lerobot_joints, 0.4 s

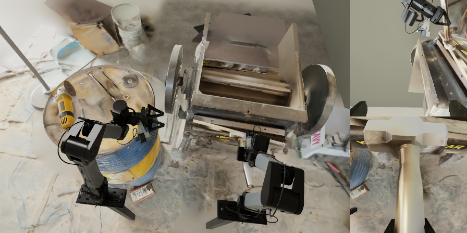R joints -10 83 26 -5 -7 -7, 281 -335 -5, 47 5 -88, 0 -100 -6, 27. L joints -12 103 39 62 75 89, 319 79 185, 6 -100 -1, -3 0 -100, 92. Camera -148 -12 988, 52 3 -85, 10 -99 2
{"right_j1.pos": -9.6, "right_j2.pos": 83.4, "right_j3.pos": 25.8, "right_j4.pos": -5.3, "right_j5.pos": -7.4, "right_j6.pos": -7.0, "right_grip.pos": 30, "left_j1.pos": -11.5, "left_j2.pos": 102.5, "left_j3.pos": 39.3, "left_j4.pos": 62.2, "left_j5.pos": 74.9, "left_j6.pos": 89.1, "left_grip.pos": 100}

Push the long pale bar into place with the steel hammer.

{"right_j1.pos": -10.0, "right_j2.pos": 83.7, "right_j3.pos": 25.6, "right_j4.pos": -5.4, "right_j5.pos": -5.0, "right_j6.pos": -7.5, "right_grip.pos": 0, "left_j1.pos": -11.5, "left_j2.pos": 102.5, "left_j3.pos": 39.3, "left_j4.pos": 62.2, "left_j5.pos": 74.9, "left_j6.pos": 89.1, "left_grip.pos": 100}
